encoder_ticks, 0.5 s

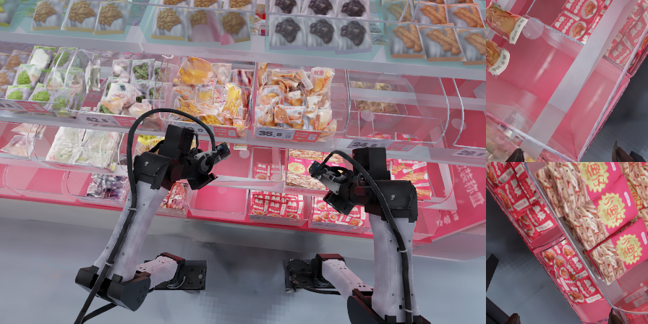R joints 0 60 88 -91 -3 -53, 185 -241 395, 46 6 -89, 73 -60 33, 53. L joints -18 71 86 -71 16 44, 261 119 389, 43 -42 -80, -86 -46 -22, 52. Camera -113 33 1025, 53 -2 -85, -1 -100 2
2045,2734,3052,1011,2010,1446,53,1843,2858,3028,1239,2227,2544,52

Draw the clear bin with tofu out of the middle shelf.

2116,2717,3040,1025,2040,1332,52,1719,2881,3001,1310,2261,2649,52
